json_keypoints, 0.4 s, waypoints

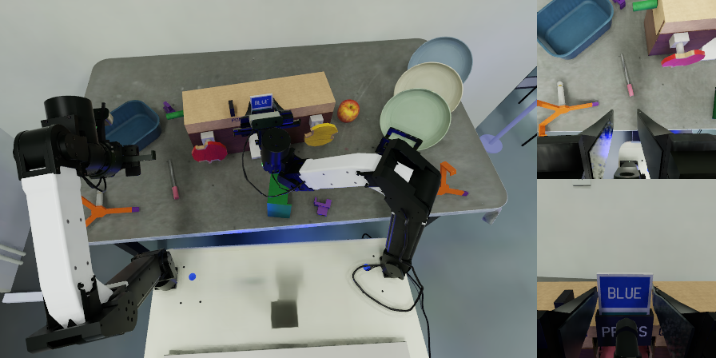R 386 27 230, 99 13 1, 13 -99 -2, 57. L 190 321 276, 45 2 -89, 5 -100 0, 25. Camera -150 31 819, 47 -1 -88, -5 -100 -1
{"right": {"points": [267.0, 10.9, 228.9, 380.9, 64.9, 230.7, 391.1, -11.6, 229.3]}, "left": {"points": [136.4, 318.7, 382.9, 191.2, 298.2, 275.7, 189.1, 343.3, 275.5]}}

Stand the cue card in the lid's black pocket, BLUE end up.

{"right": {"points": [267.1, 11.0, 226.2, 383.2, 47.9, 226.7, 388.8, 6.1, 226.2]}, "left": {"points": [136.6, 318.6, 382.7, 191.4, 298.5, 275.5, 189.3, 342.8, 275.3]}}
